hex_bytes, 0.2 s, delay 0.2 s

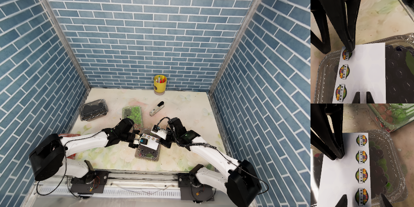R 41 739 332, -63 73 26, 34 -4 94, 37. L -40 755 319, 78 63 6, -23 36 -90, 7. Camera 866, 2 77 64, 100 -3 0

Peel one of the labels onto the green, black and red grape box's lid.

7B180D84C81E7A98229AD7FC7F77FE8048037F9EF0
